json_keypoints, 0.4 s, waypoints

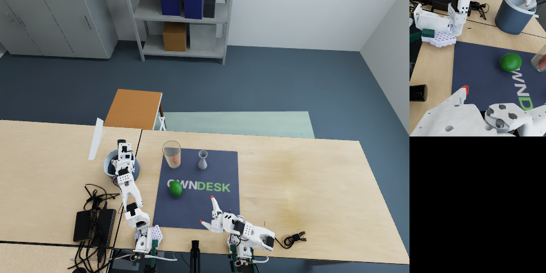R 57 -30 104, 25 79 -56, 95 -9 29, 92. L 273 331 125, 65 33 -68, 20 -94 -26, 53. Camera -138 -23 971, 55 0 -83, 5 -100 3
{"right": {"points": [27.7, -125.0, 171.1, 4.1, -25.1, 87.6, 110.4, -35.2, 120.0]}, "left": {"points": [195.2, 291.4, 206.8, 280.7, 296.4, 115.2, 266.1, 365.3, 134.5]}}

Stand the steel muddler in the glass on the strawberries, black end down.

{"right": {"points": [27.8, -125.1, 171.0, 3.7, -25.1, 87.3, 111.2, -35.4, 120.1]}, "left": {"points": [194.3, 292.2, 198.6, 278.7, 297.7, 106.2, 264.5, 365.3, 125.1]}}
